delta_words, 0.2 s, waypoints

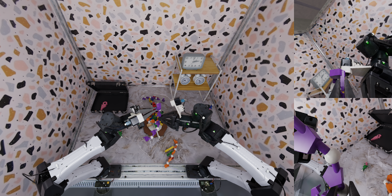R 83 532 311, -96 17 23, 28 51 81, 15. L 40 434 294, 91 -35 23, 40 56 -72, 8. Camera 879, 2 77 64, 100 -2 0

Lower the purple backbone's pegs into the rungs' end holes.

R away 1 tipaway 1 close 15 L right 0 tipaway 0 open 13
